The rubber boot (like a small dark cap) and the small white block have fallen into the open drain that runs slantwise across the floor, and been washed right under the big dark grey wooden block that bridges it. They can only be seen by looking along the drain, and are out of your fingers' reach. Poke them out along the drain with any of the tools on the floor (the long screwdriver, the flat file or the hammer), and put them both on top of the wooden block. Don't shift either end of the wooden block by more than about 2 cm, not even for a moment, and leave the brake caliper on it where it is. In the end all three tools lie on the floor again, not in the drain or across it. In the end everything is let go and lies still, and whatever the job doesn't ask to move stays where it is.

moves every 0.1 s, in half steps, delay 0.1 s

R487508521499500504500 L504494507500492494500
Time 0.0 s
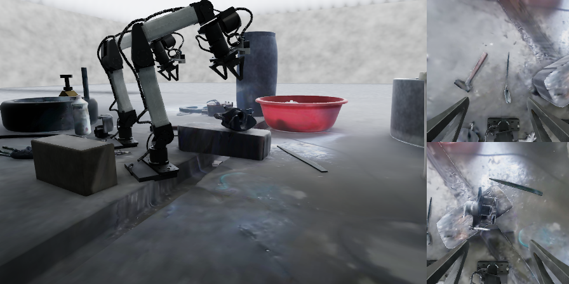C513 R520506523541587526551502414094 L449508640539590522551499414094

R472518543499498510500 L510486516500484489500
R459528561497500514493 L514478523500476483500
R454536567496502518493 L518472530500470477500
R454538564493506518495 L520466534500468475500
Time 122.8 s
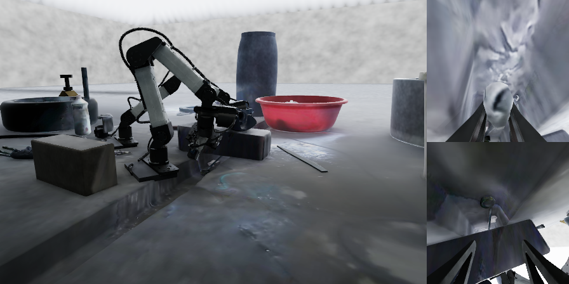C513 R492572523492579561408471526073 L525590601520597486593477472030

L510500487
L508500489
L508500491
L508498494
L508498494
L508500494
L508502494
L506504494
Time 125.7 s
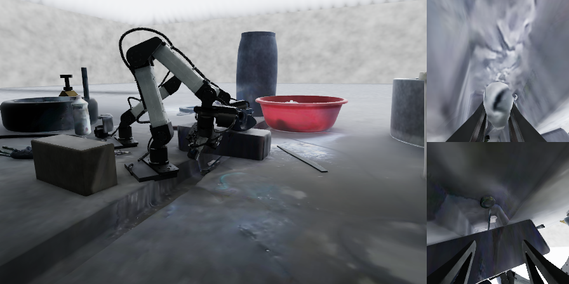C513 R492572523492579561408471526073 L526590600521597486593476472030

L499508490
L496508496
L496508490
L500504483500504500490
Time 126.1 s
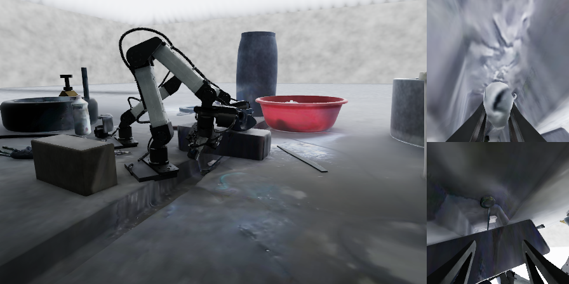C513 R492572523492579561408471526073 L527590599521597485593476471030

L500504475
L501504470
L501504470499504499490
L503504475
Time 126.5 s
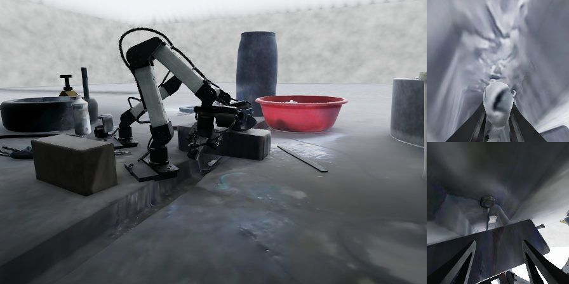C513 R492572523492579561408471526073 L527590595521597485592475469030

L503502477500502497490
L501502476
L500504483
L499504484500502500490
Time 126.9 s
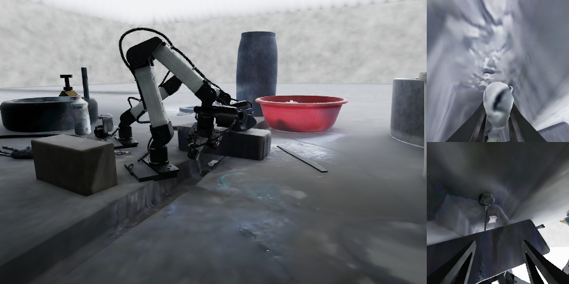C513 R492572523492579561408471526073 L528590591522596484591474468030

L499504487
L499504487500502500490
L499504484
L501504482501502499490
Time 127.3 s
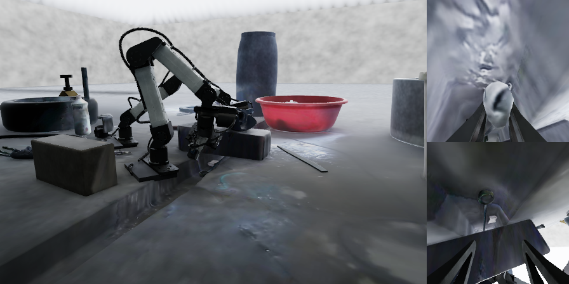C513 R492572523492579561408471526073 L528590589522596484590473467030

L501502482500502497490
L500504489
L499504496
L496506501
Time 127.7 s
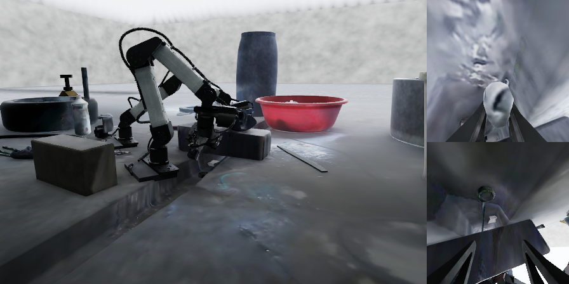C513 R492572523492579561408471526073 L529590586524596483590472466030

L493506501
L492506503
L492506503
L492504503
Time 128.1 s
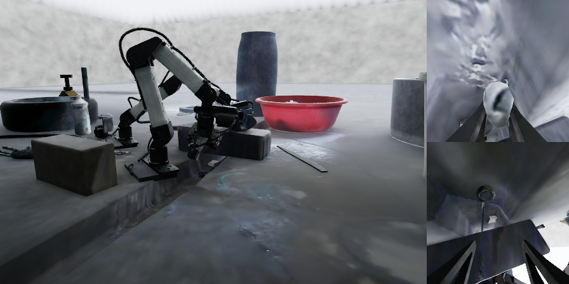C513 R492572523492579561408471526073 L529590586524596483590472466030

L494500503
L497498503
L500496503
L501494504
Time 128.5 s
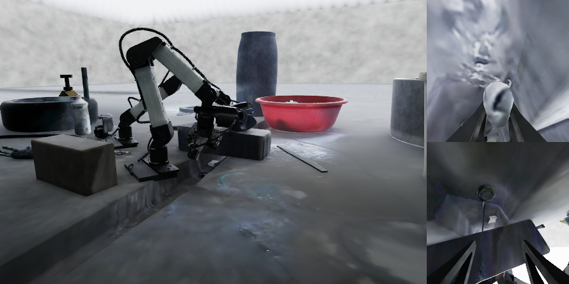C513 R492572523492579561408471526073 L528591585523596482590472466030

L501494504
L503492506
L501492504
R499504499496492493500 L504488513
R497506497491484489500 L509482523
R497510494486472480500 L511478534501500496490
R497514492482464473500 L516472541503500494490
R499514490480458469500 L524464564504498490490
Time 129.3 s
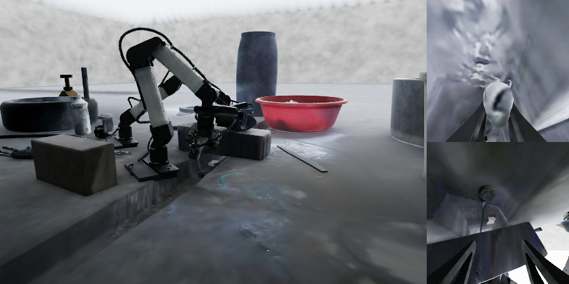C513 R491572523490580559405475520073 L528591586523596482590472466030

R501516487479456468500 L531454579507496487490
R503518486477456466500 L537446590508494483490
R504520484477456466500 L541440595510492482490
R506516486483468472500 L533450569508496486490
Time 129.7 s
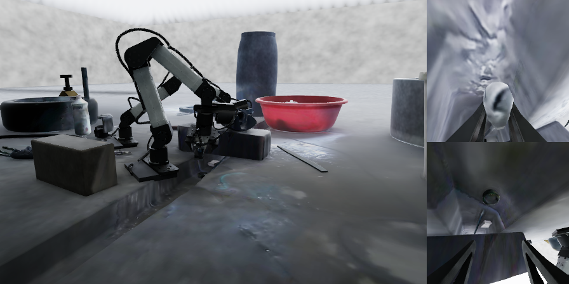C513 R490574523489586550401487501073 L531589596527595484590469469030

R506518486482466473495 L534442568510498484490
R506518486482464470495 L534440571513498484490
R507514490483470475500 L527450555510500487490
R508516489483468472500 L524450569511498489490
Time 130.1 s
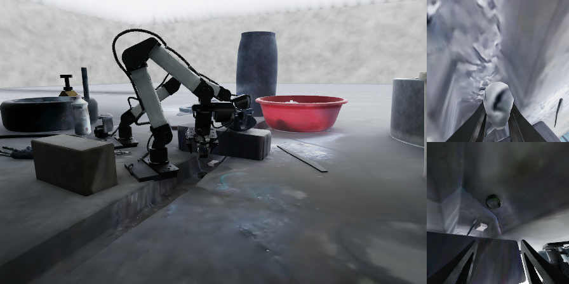C513 R489575522490590543401497485069 L536583605534593488588464470030

R510516487482464470500 L522450578514496489490
R510518487479460468500 L523446588516494487490
R513518487480460466500 L522448589516494487490
R516514487483468472500 L516460572513494490490
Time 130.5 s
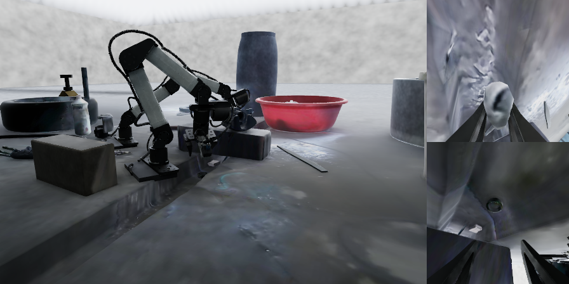C513 R487577521493593536405505469069 L539578615540591493586459470030

R516514487484470473500 L512468562510494493490
R517512489484470473500 L509474554508494494490
R516512490484470473500 L510472549506494494490
R517510491487478476500 L509478542507496496490
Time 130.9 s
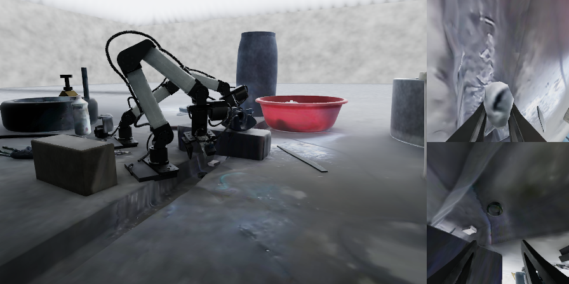C513 R487579520495595529411510455069 L540574623544590497586457472030

R518512493486472475494 L506486534506496497490
R518514493483466469494 L502494524
R518514493480458466500 L503498517
R523514491479456465500 L503496517
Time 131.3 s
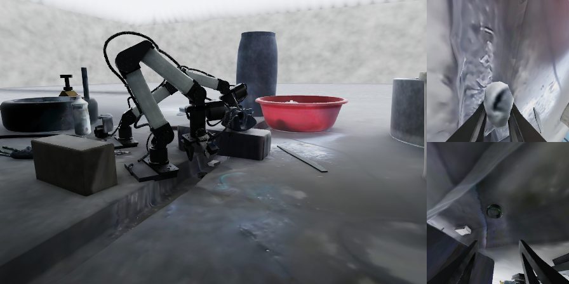C513 R486580520499597524420513442064 L541572626546589499585456472030

R527514493479456465500 L503498517
R530516493477456463500 L501498516
R531514494477454463500 L501504513
R534512497477454463500 L499510507
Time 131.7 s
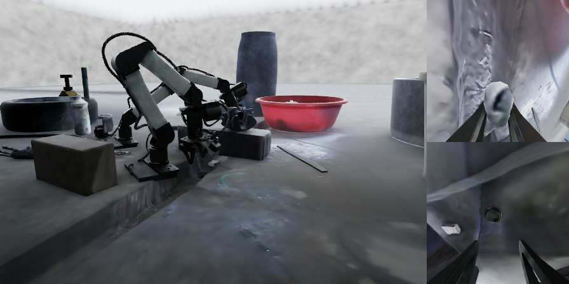C513 R485583519504599514439514422064 L541570627547588500585455472030

R535508498480458466495 L499510501
R535506498481462468495 L499508499
R533504498487476473500
R530502498491486477500
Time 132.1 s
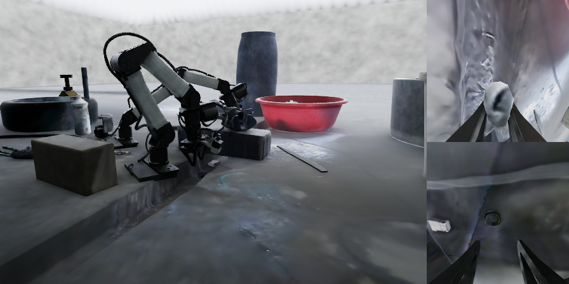C513 R486585519510599509455512412059 L541572628545589501586457472030

R528498497496492482500
R525498500497496483500
R523498500497496483500
R523498500499498484500
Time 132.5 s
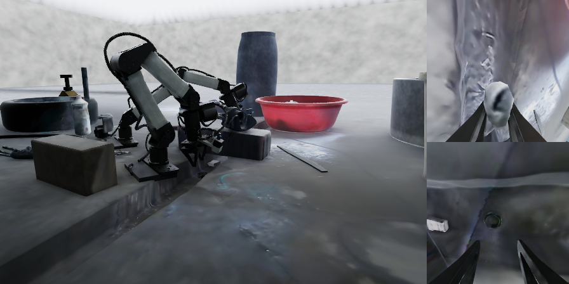C513 R487585519513599507459512410059 L541572628545589501586457472030

R521498501499498487500
R517496503500498492500
R510498501
hold
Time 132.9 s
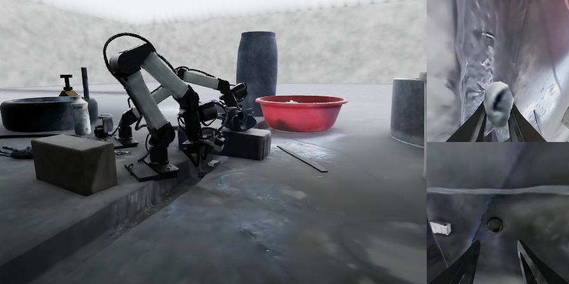C513 R489585519518598507461513409059 L541572628545589501586457472030

hold
hold
hold
R501520507
R503540514503498500500
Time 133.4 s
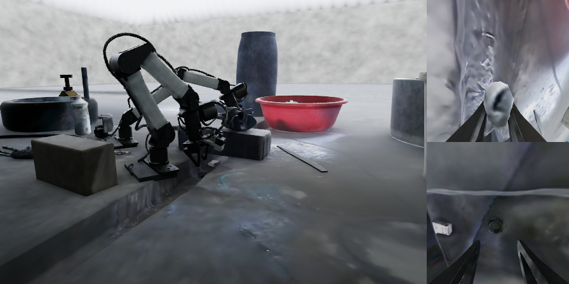C513 R490585519519598507461514409059 L541572628545589501586457472030

R501540513
R504540516
R511534520506500497500
R514532523507500496500
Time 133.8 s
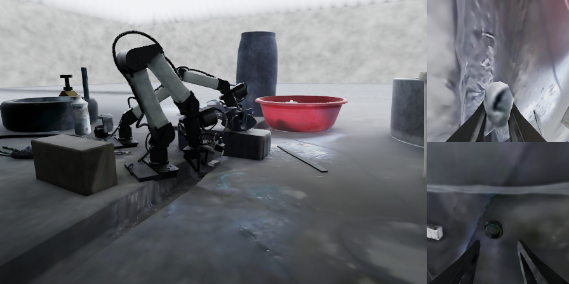C513 R489591519518598506463513408059 L541572628545589501586457472030

R509522517506502497500
R509518517506502497500
R507518516
R501524510
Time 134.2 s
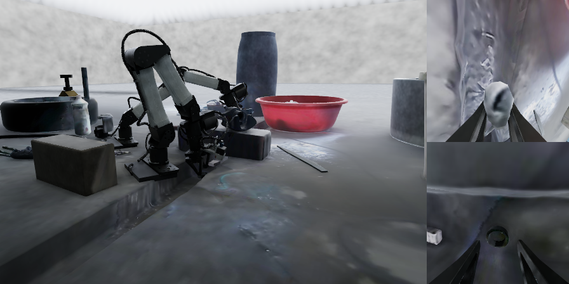C513 R491595522520598508464515408059 L541572628545589501586457472030

R499518507
R500516508
R500518508
R499522507
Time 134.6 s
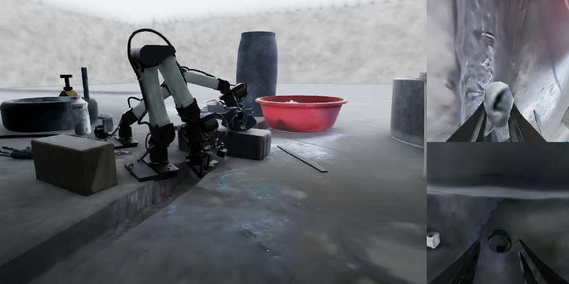C513 R491597522520597509464516408059 L541572628545589501586457472030

R497518506
R499512504
R499510504
R499510504
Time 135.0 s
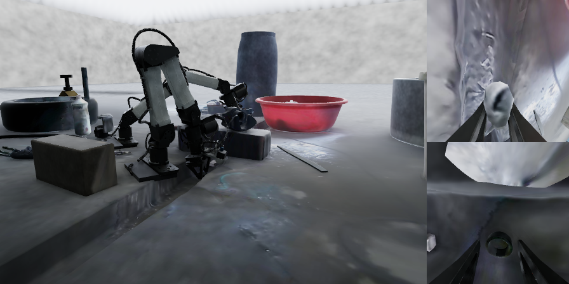C513 R491599522520598508464515408059 L541572628545589501586457472030

R499510504
R499510504
R499510504
R499510504
R499510504
R499510504
R499508504
R499510504
R499510504
R499510504
R499510504503504503495
R499510504503504503495
R497506506503504503493
R497506506503504503493
R496506504503504503493
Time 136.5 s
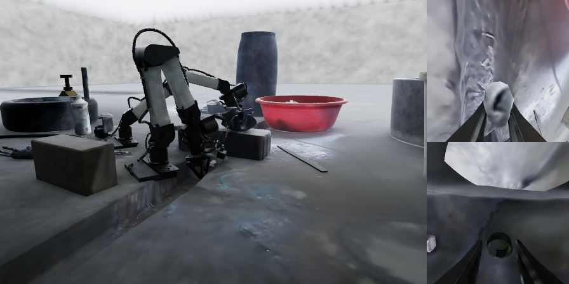C513 R492599522521597508464515408051 L541572628545589501586457472030

R494508503501504504493
R493508501500504506493
R493508501500504506493
R493506501501504504493
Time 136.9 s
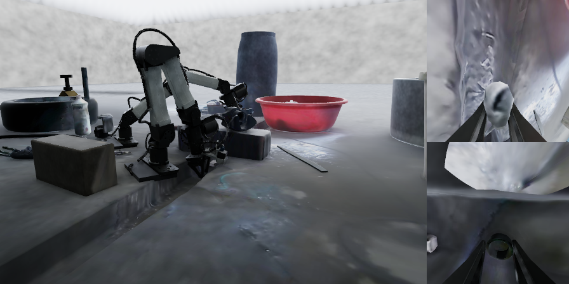C513 R492599523521597509464516408041 L541572628545589501586457472030

R493504501501502504493
R490504501500502506493
R490504501500500506493
R492504500500500506493
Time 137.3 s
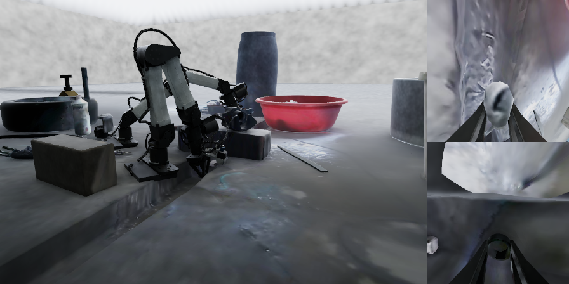C513 R492599523522597508463516409033 L541572628545589501586457472030

R492504500501500504495
R492504500501500504495
R492504500500500506506
R492504500
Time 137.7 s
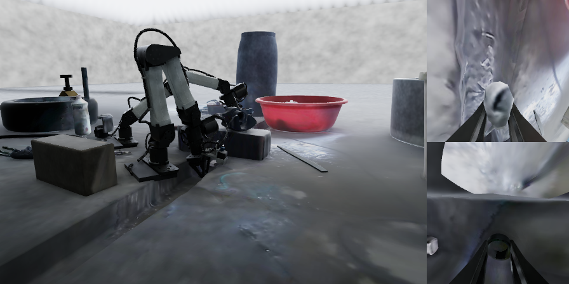C513 R492599523522597508462516409033 L541572628545589501586457472030

R492504500500498506500
R490504499500498506500
R492504500500498506500
R490504499500498506500
R492504500500498506500
R492504500500498506500
R492504500500498506500
R492504500
R490504499500498506500
R490504499500498506500
R492504500500498506500
R489482494500498506500
R487462490500498506500
R489432486
R491410483
R494424483
R484426482496492504500
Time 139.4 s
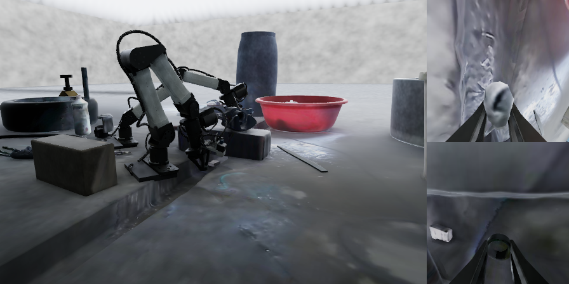C513 R493590523524596511462520410033 L541572628545589501586457472030

R474424483492488506500
R479410490494486500500
R475404503497482497500
R462408510496476499500
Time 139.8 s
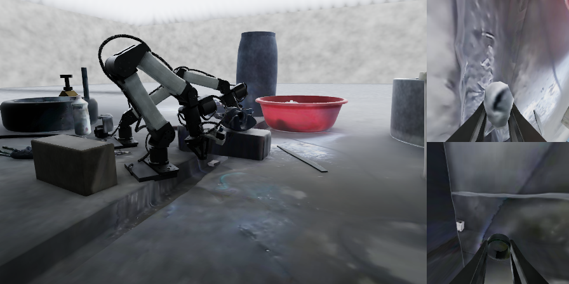C513 R492578523525596512465521409033 L541572628545589501586457472030

R453412510494476500500
R465436499494486500500
R469438503494488497500
R468436510494486497500
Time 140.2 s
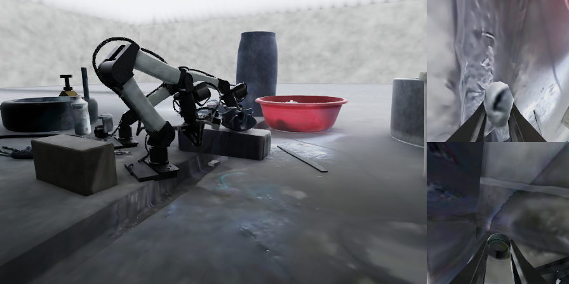C513 R486567527523596516477522405033 L541572628545589501586457472030

R468418527496482493500
R485432516497490492500
R489442520496490493500
R492446525493488496500
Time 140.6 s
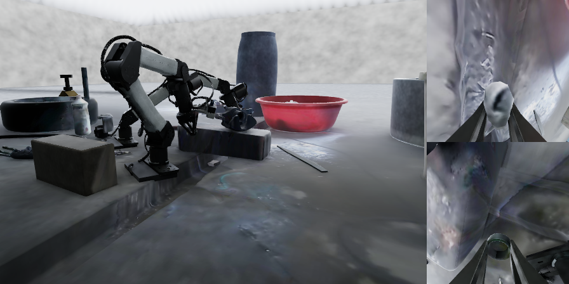C513 R481558534523595520488523403033 L541572628545589501586457472030

R490436547493478496500
R499448533497486494500
R503456537497486494500
R506462545496484496500
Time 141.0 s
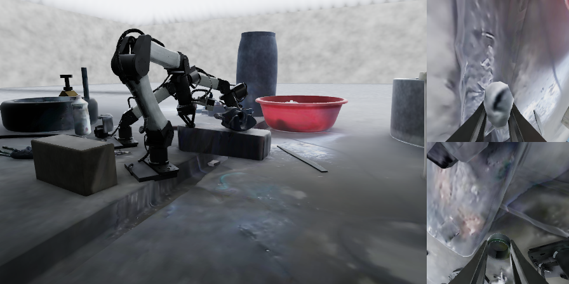C513 R479552541520596520498521402033 L541572628545589501586457472030

R507454569496476496500
R509462551499482496500
R510476552497478497500
R510476561500476497500
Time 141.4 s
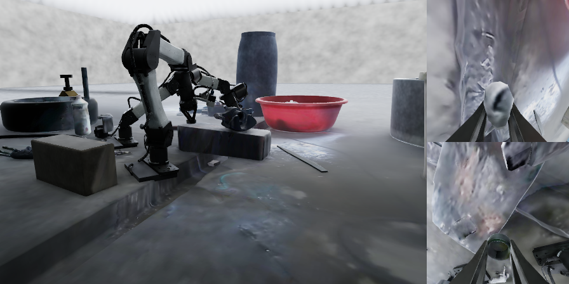C513 R480550551517597518505517402033 L541572628545589501586457472030

R512476585500470500500
R509498579501472501500
R509516568504474501500
R506520545506482500500
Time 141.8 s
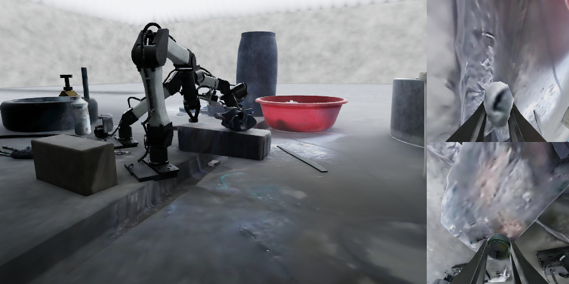C513 R481551560514598515514513402033 L541572628545589501586457472030

R504518533508486497500
R501506521508490497500
R500502511507490499500
R500496508507492499500
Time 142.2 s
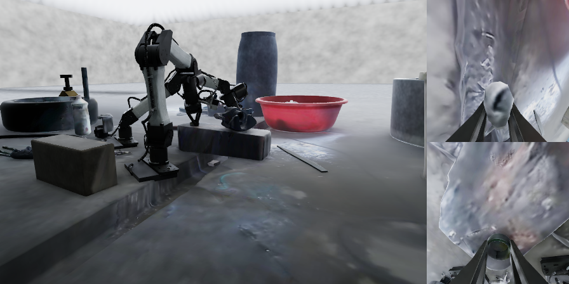C513 R482555564513598516517514403033 L541572628545589501586457472030

R499496507504492499500
R499496504504494499529
R499494504504494499529
R500496500501494499517
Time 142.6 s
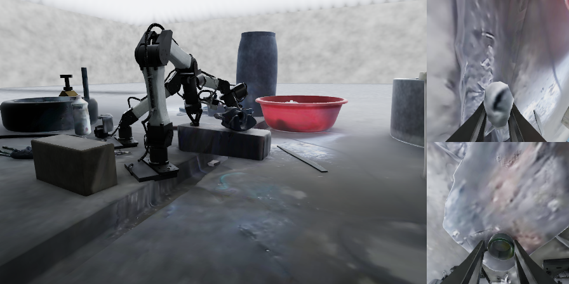C513 R482554566513597520519517403053 L541572628545589501586457472030

R504500487
R504500487
R503500489
R501474490
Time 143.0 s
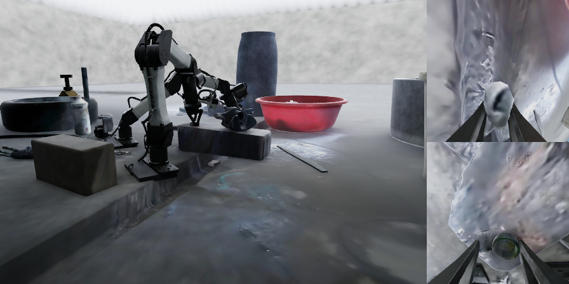C513 R482554567512597522522519404061 L541572628545589501586457472030

R501448490
R500426480500514503513
R501410479507526507513
R498424462510540513507
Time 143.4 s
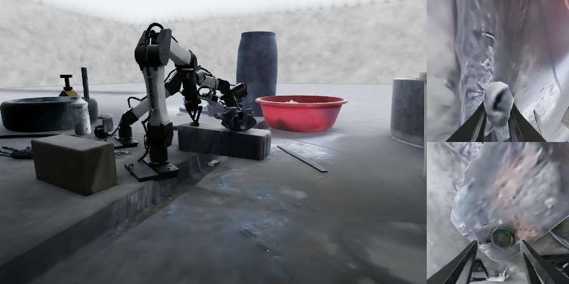C513 R481549565511598519521516404070 L541572628545589501586457472030

R494438452511552517500
R489454452513556521500
R486464458514558525500
R486476458516558527500
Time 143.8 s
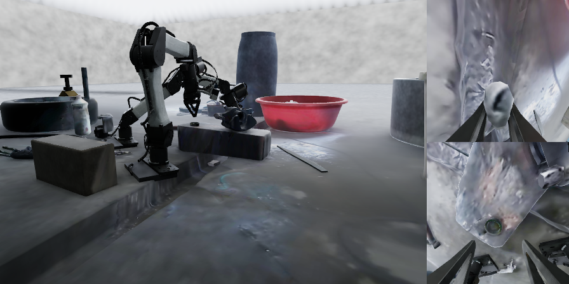C513 R482542558511597520500520402074 L541572628545589501586457472030

R484486456514558528500
R483496455513556530500
R483500458513556530500
R484506462514556531500
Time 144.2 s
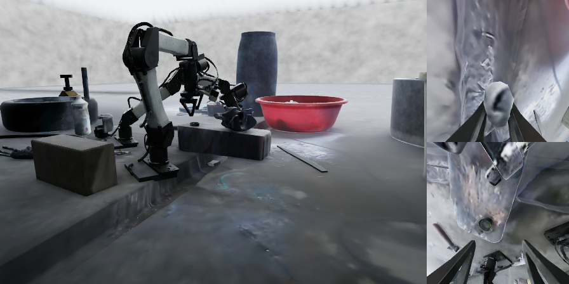C513 R482540550508597523472524407074 L541572628545589501586457472030

R486508463514556531500
R489512466516554532500
R489514469516554532500
R491518472517552534500
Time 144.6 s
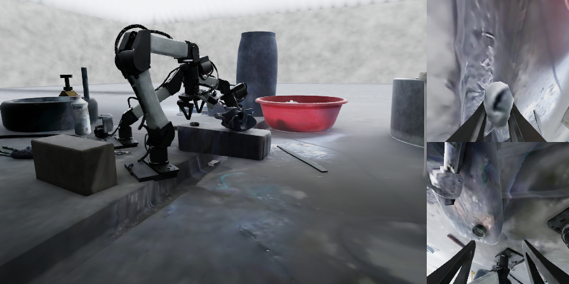C513 R482543543503597525445523420074 L541572628545589501586457472030

R493518476519550532500
R497520480519550532500 L493498507501506501490
R499520484520550531500 L487498513504510504490
R503520489521550530500 L483496517504512504490
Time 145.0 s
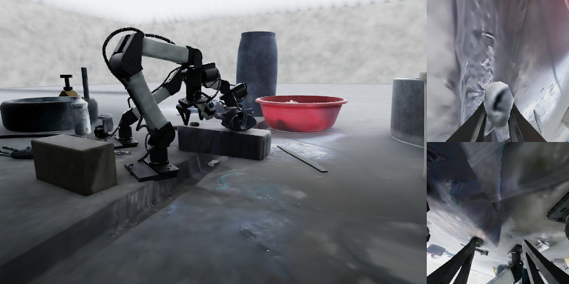C513 R482549535496596529423515438074 L541572628545589501585457471030

R508522491523550525500 L479496524506510506490
R513522496524548524500 L475496523504510507490
R518522499526548523500 L470498516504510507490
R521522501526548523500 L469498509503512508490
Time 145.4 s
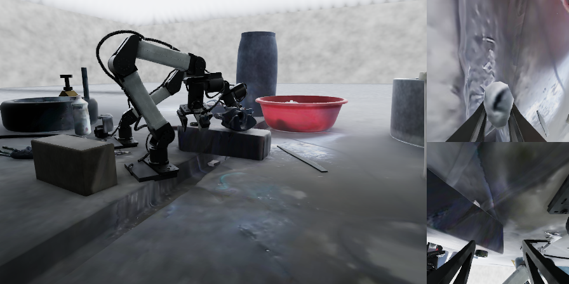C513 R482555530490593534408505460074 L540572631545589501584458467030

R525524503526548523500 L467498504503512508490
R527528504524548524500 L469498497501510510490
R528530503523548525500 L469500492501508510490
R531532503523550525500 L472496492500506508490
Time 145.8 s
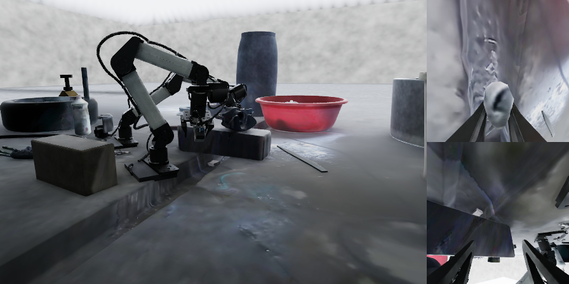C513 R484561526488590543401495484074 L539573632544590501584459464030

R531528503523548523500 L470496493500506508490
R527516507521536515500 L473494493501506507490
R527512510518532513500 L473492493501504507490
R525510511518530513500 L476490493500504506490
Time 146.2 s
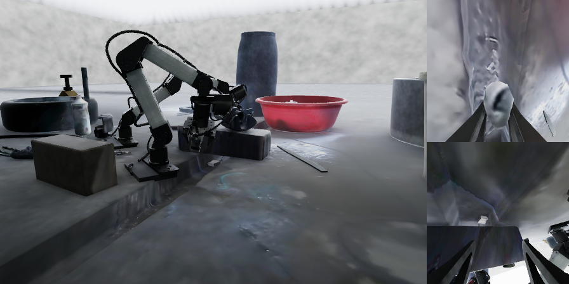C513 R487567524488586550401484504074 L539574631543590501584460464030

R523512508517530514500 L477486494501506504490
R521510507516528513500 L483482497
R518504510514522508500 L490480499
R518502510514520508500 L493484499
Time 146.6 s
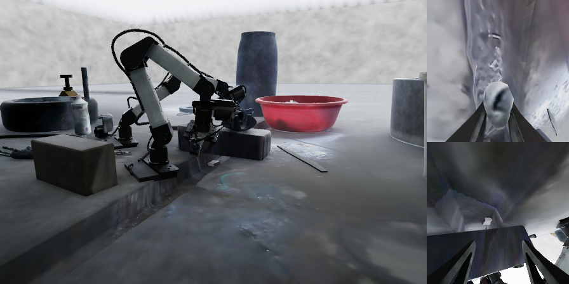C513 R489570523490584554403479514074 L537574631541591500584462461030

R516504510516522510500 L494492500
R516506507514524511500 L494502500
R514506506514522511500 L496508499
R514500508513518510500 L497508500
